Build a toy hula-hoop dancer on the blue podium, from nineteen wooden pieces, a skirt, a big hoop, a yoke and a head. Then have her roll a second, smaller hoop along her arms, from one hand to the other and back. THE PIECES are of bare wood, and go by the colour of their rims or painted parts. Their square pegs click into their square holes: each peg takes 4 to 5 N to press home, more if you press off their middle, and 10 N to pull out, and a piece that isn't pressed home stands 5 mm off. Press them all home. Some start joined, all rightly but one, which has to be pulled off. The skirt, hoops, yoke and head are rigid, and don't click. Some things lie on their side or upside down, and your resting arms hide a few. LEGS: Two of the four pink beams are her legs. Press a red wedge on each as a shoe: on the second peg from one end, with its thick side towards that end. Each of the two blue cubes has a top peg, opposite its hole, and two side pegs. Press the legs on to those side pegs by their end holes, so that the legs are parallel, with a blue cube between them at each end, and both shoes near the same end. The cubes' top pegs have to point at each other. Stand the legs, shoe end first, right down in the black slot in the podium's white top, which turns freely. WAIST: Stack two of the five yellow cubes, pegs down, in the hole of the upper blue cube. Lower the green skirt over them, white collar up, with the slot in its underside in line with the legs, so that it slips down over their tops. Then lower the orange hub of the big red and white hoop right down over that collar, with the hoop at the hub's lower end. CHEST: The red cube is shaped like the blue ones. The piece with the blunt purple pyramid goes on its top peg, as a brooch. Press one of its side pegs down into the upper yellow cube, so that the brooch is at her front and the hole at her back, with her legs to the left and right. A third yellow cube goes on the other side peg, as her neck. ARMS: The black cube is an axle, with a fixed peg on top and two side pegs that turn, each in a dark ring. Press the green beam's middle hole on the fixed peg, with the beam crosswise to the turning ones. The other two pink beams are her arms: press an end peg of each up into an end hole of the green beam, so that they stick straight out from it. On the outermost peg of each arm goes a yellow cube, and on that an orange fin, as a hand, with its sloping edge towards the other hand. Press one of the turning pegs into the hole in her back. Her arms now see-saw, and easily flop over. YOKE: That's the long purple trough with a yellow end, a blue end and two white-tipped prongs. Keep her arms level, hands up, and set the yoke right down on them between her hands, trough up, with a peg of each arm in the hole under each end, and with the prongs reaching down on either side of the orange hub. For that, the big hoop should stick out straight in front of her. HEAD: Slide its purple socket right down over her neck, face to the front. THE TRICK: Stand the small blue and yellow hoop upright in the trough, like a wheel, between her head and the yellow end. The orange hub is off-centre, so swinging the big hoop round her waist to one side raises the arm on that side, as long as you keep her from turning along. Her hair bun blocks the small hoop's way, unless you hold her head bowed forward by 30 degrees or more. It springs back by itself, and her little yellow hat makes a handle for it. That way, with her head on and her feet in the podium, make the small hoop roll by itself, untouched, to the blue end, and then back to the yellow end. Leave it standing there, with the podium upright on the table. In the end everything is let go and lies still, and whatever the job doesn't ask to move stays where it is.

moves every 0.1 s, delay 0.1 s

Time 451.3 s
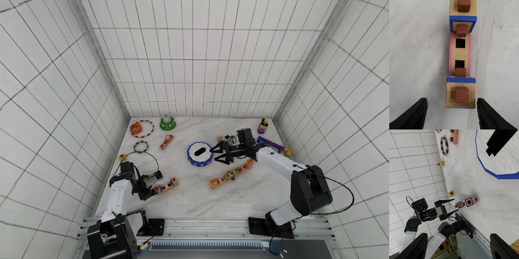C550 R521682358412547508545587482069 L443709323543587524549500413054

L497480517496499501500
L499484529495497502500
L499487538494495503500
L498490534496494503500
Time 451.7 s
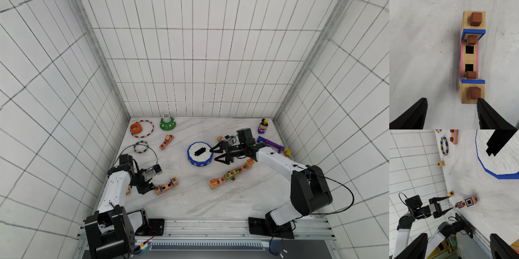C550 R521682358412547508545587482069 L442704329543588520549496413054

L497492538497492504500
L497492541497491505500
L498492541498492504500
L498493544498491505500
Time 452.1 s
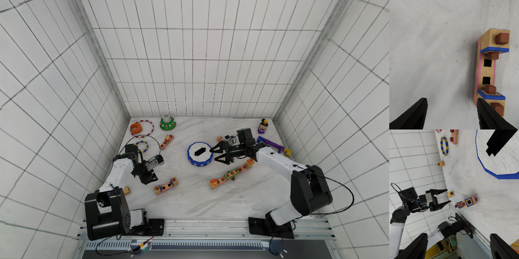C550 R521682358412547508545587482069 L442703340540590517553493415054

L498493544498491505500
L499494541498492504500
L499494543499491505500
L499494545499491505500
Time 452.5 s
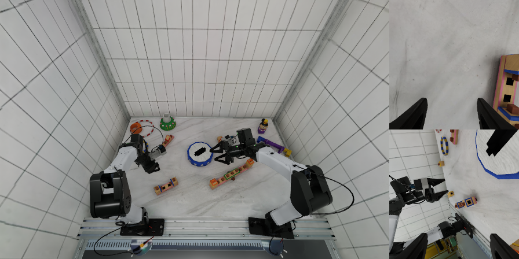C550 R521682358412547508545587482069 L443703353535592516559492419054

L500494540499492504500
L500495541499491504500
L500496541498491505500
L501496535499492504500
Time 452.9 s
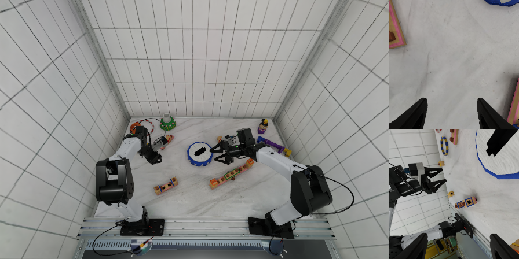C550 R521682358412547508545587482069 L444702366531593518564493424054

L501497536498492504500
L501498537498491504500
L501497532499493504500
L502499533499493504500
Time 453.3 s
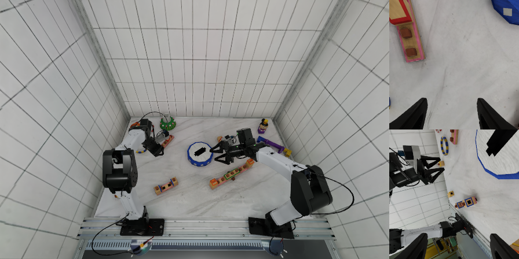C550 R521682358412547508545587482069 L445702377527595518570494428054

L502499534498492504500
L503499542499491504500
L504500543499491505500
L504501537499491505500
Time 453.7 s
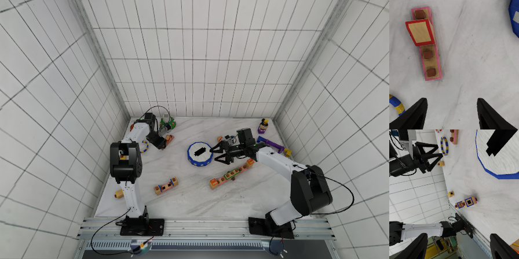C550 R521682358412547508545587482069 L446703390524595520574496433054

L504501535498491504500
L503502532498491504500
L503503530498491504500
L501502518498493503500
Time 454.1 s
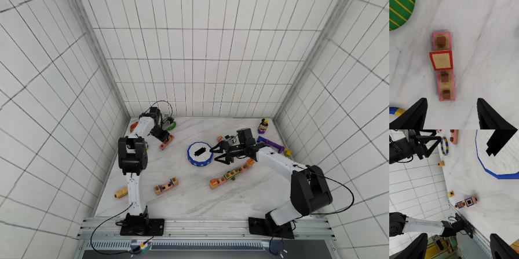C550 R521682358412547508545587482069 L449704402519596521579498439054

L502505513498494503500
L502506511498495503500
L502507514499496503500
L502508512500497502500
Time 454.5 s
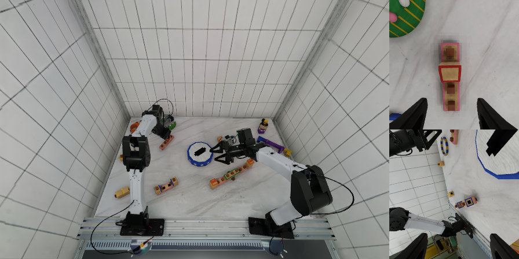C550 R521682358412547508545587482069 L450705407517596521582498443054

L501508508
L501507507
L501507508
L501506509
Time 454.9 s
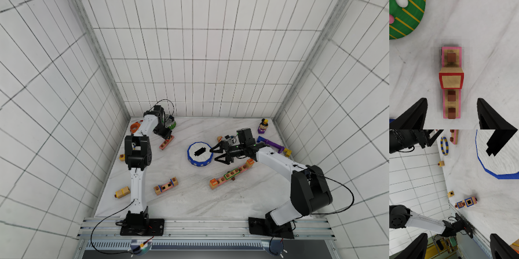C550 R521682358412547508545587482069 L450708408516597520583498444054

L502505509
L502505510
L502503509502499502500
L501502508
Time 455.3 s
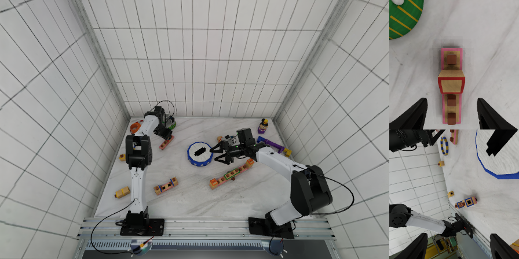C550 R521682358412547508545587482069 L450710409516597520583497444054

L500500507
L500499507
L500498507
L500499507
L500499507
L501499507
L501499507
L500498507
L500499507
L500499507
L501499507
L500499507
L502506508
L503512508
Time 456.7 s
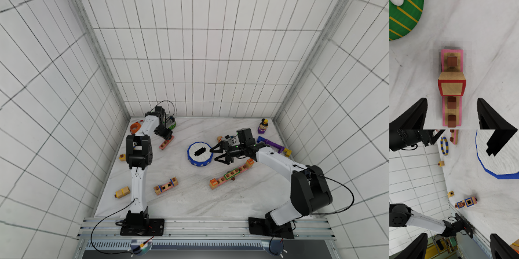C550 R521682358412547508545587482069 L451711409516597520583498445054

L503512508
L503516507
L503517505
L502518504
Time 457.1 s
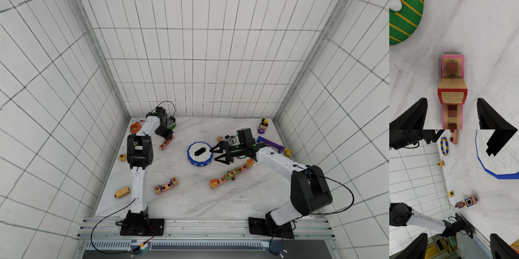C550 R521682358412547508545587482069 L451713411516596521583499444054

L502516503
L502515503
L502514504
L502515503
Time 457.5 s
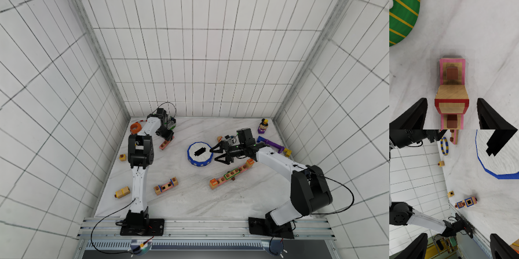C550 R521682358412547508545587482069 L452716412516596522583499444054

L501516503
L501514502
L500511502
L500509501
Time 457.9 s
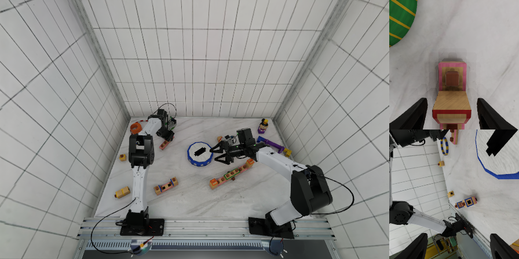C550 R521682358412547508545587482069 L452718412516596522583499445054

L500507501
L500507500
L500507500
L500507500
L500507500
L500507500
L500507500
L500507500
L500507500
L500505500
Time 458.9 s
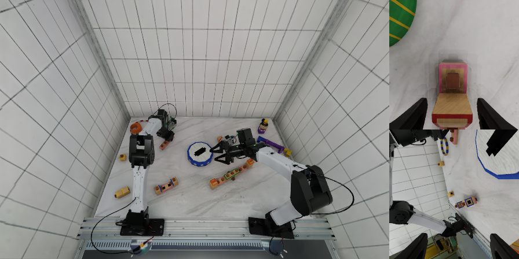C550 R521682358412547508545587482069 L453719412515596522583499445054

hold
hold
hold
hold
L499499501500500500460
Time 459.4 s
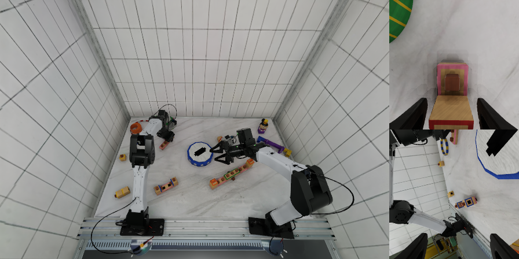C550 R521682358412547508545587482069 L452720412514597521583500445054

L498499501500500499460
L498499501500500499464
L498499501500500499470
L499499501500500499470
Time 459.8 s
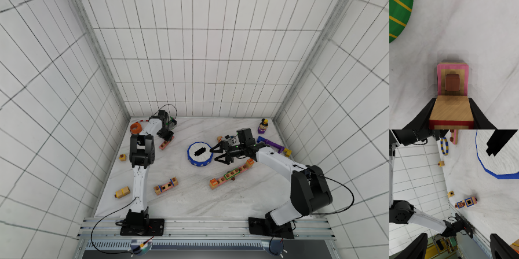C550 R521682358412547508545587482069 L452720412514597521584500445031

L499499501500500499470
hold
L500492501
L500485501
L501475500
L503465499501501499490
L504463493501502499490
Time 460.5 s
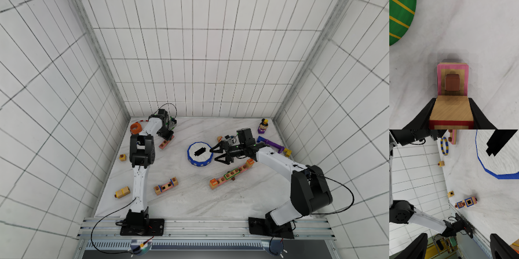C550 R521682358412547508545587482069 L452718413514597521584499445031

L504463488500503499490
L505463480501504499490
L507458476503506499490
L509458470505508499490
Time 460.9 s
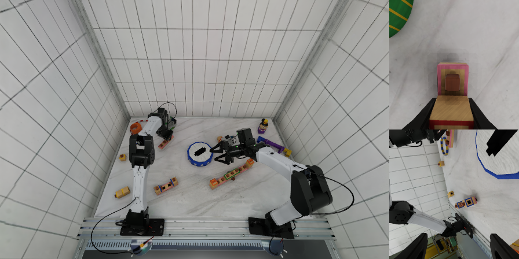C550 R521682358412547508545587482069 L452715409514598516583497445031

L511460469506509499490
L512466466505510498490
L512469466506511498490
L512470463506511498490
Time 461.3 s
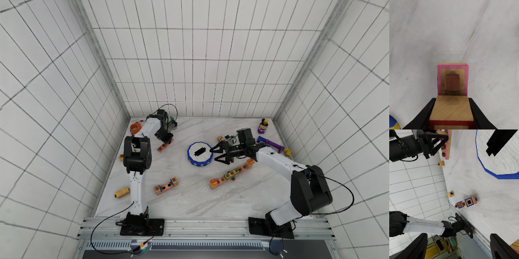C550 R521682358412547508545587482069 L454708397514598515580497440031

L512469462506511498490
L510472474507509498490
L510473474507509497490
L509476469506510497490
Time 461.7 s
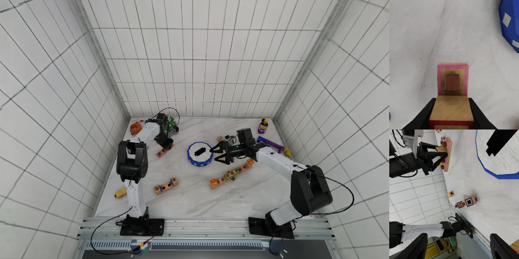C550 R521682358412547508545587482069 L456704385515598514575498434031

L509478468504509498490
L511476466505510498490
L511476464505510497490
L509480460504510498490
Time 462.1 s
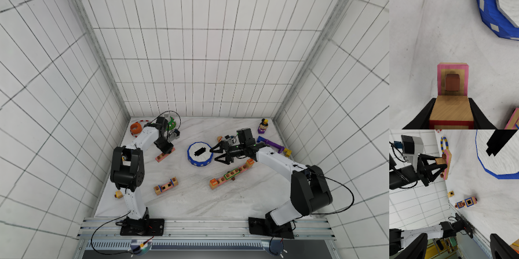C550 R521682358412547508545587482069 L458701374516598514570498429031

L508480459504510497490
L509481458503511498490
L508483458503511498490
L509483456502511498490
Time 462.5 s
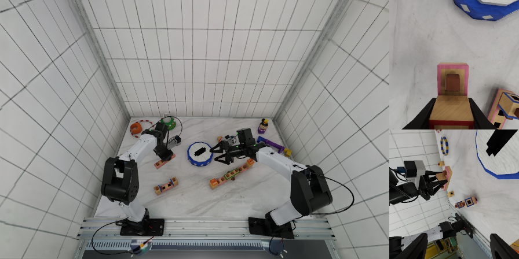C550 R521682358412547508545587482069 L459698362518597514564499423031

L507485454502511498490
L507486455501510498490
L506489454501510498490
L506491456501509498490
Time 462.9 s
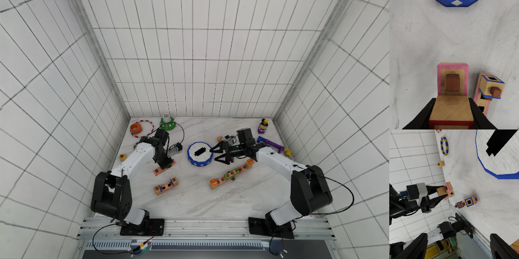C550 R521682358412547508545587482069 L461695349519597513557500418031

L505493459500509498490
L504495465500508498490
L502499472500506498490
L502501476500505498490
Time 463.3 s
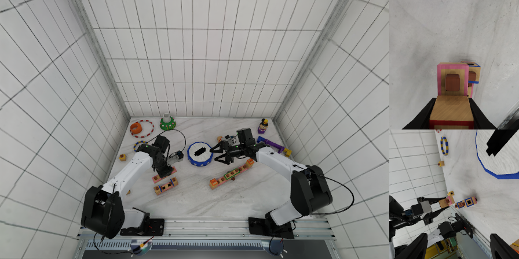C550 R521682358412547508545587482069 L461695338520597512552500414031

L502500481501505498490
L503500486501504497490
L502501489502504497490
L502503490502503497490
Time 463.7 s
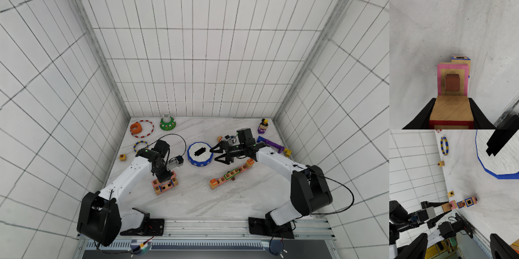C550 R521682358412547508545587482069 L461696333520598510550499413031

L503503492502504497490
L504501495503503497490
L505501497503503497490
L504499497503503497490
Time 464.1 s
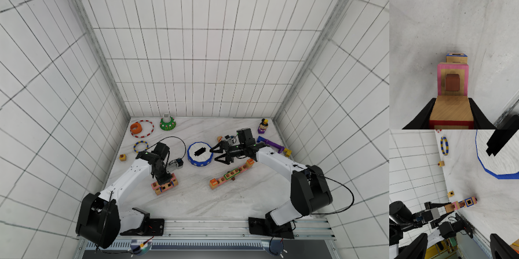C550 R521682358412547508545587482069 L461699332520598509549498413031

L504497498503503497490
L504496498503502497490
L503495498503502497490
L503495497502502497490
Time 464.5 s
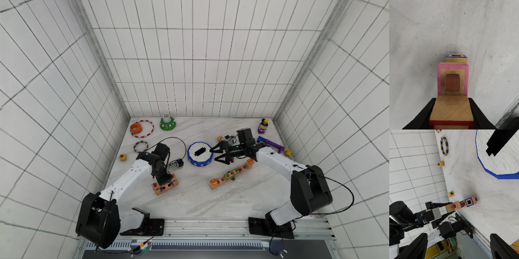C550 R521682358412547508545587482069 L461700332520598510549499413031

L503495497502502497490
L503495497502502497490
L503495497502502498490
L503495497502502497490
L503495497502502497490
L503495497502502497490
L503495497502502497490
L503495497502502498490
L502496497502502498490
L501498498
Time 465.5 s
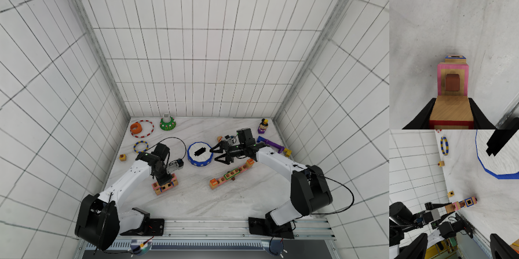C550 R521682358412547508545587482069 L461699331521597511548499412031

L501500498
L501500498
hold
hold
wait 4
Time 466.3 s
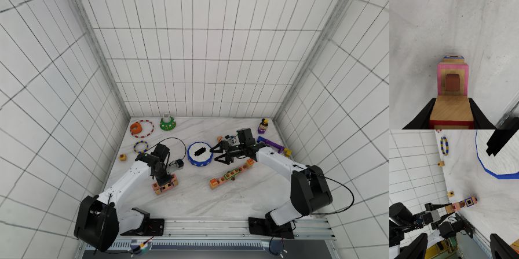C550 R521682358412547508545587482069 L462699331522597511548499412031

hold
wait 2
L500502501
L501505501500499500490
L501506501
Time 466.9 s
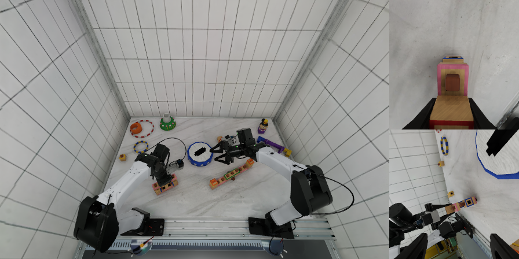C550 R521682358412547508545587482069 L462699331522597511547499412031

L501506501
L501504502
L500504502
L500504501
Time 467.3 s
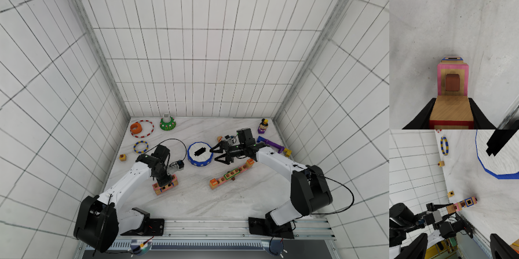C550 R521682358412547508545587482069 L462700331523597511546500411031

L499504501
L499504500
L500503501
L500504501
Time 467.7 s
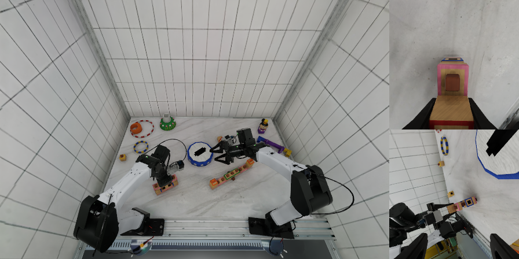C550 R521682358412547508545587482069 L462701331523597512546500411031

L500503501
L499503500
L499503500
L499503500
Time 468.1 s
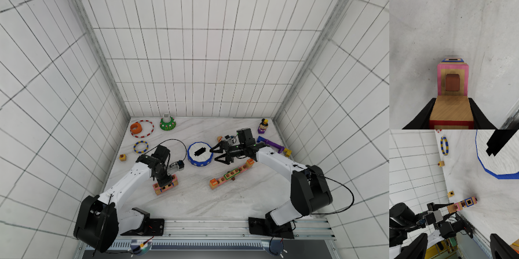C550 R521682358412547508545587482069 L462701331523597512546500411031

L499502500
L499502500
L499502500
L499502500
L499502500
L499502500
L499502500
L499502500
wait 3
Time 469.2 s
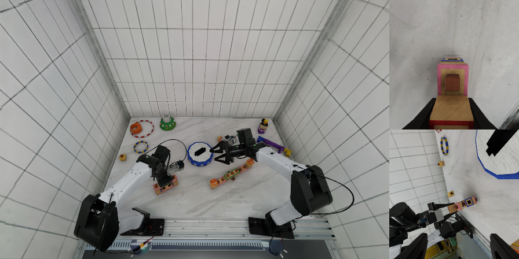C550 R521682358412547508545587482069 L462702331522597511547499412031

hold
L500501501
L500502500500499501490
L500502500
L500502500
L500502501
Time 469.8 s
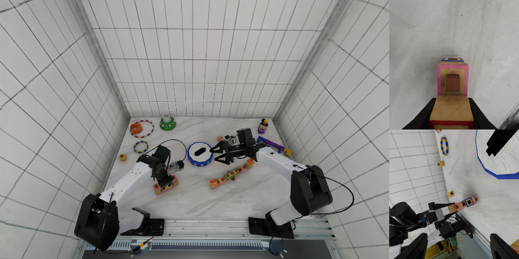C550 R521682358412547508545587482069 L462702331522597511548499412031

L500502501
L500503501
L499504501
L499505501
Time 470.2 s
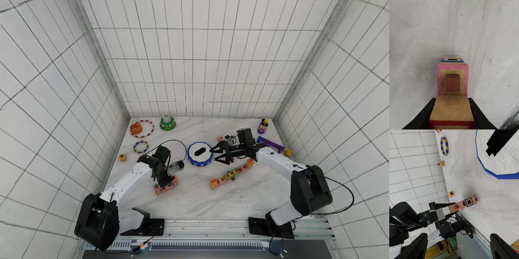C550 R521682358412547508545587482069 L462703331522597511549498413031

L499506500
L499506500
L499506500
L499506500
L499506500
L499506500
L499506500
L499506500
L499506500
L499506500
L499506500
L499506500
L499506500
L499506500
L498503501
L496499503
L496500501
L496500499
L497501501
L498502503
L499502502
L500502501
L500502500
L500502500
L499502500
L499502500
L499503500
L499502500
L499502500
L499502500
L499502500
L499502500
L499502500
L499502500
L499502501
L499502500
L499502500
L496502501
L493502503
L496502504
L500502504
L503502503
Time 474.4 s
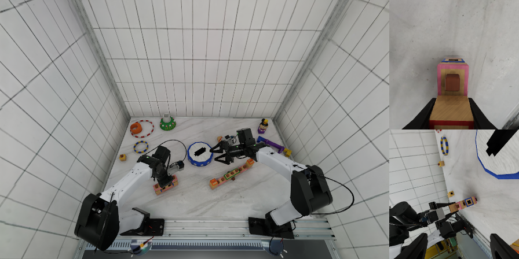C550 R521682358412547508545587482069 L462703331522597511548499413031

L505502502499501502490
L504502500
L504501498
L499497498
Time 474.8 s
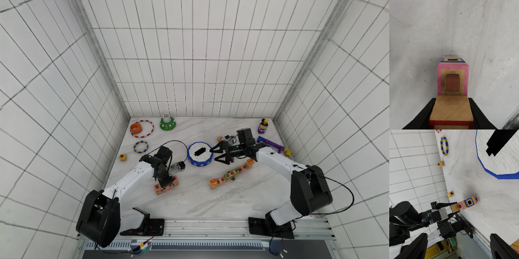C550 R521682358412547508545587482069 L463704331520597510547499412031

L497496496
L494497497
L492497499
L494497502
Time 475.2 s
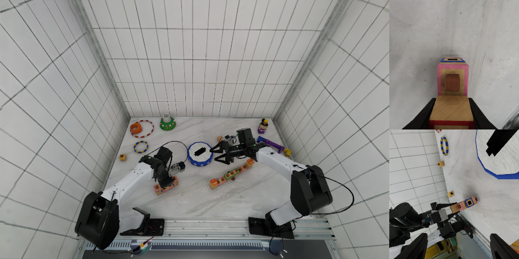C550 R521682358412547508545587482069 L463704331520597511548500412031

L494497504
L498497502
L500497500
L502497499
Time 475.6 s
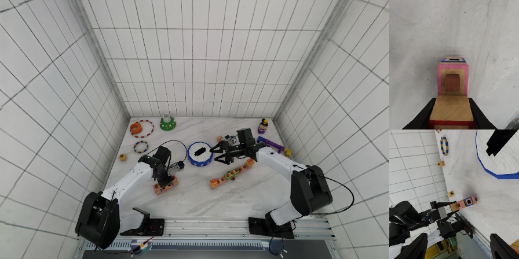C550 R521682358412547508545587482069 L462704331520597511548500412031

L503497498
L502497499
L501497499
L501497499
L501497499
L501497499
L501497499
L501497499
L501497499
L501497500
L501497501
L501497501
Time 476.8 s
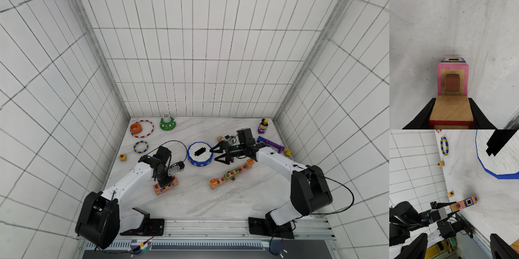C550 R521682358412547508545587482069 L462704331520597511548500412031

L501497501
L501497501
L499506497499500500490
L496514492497500500490
L494518488495500501490
L492520484492500503490
L493517485493500503490
L493516485493500503490
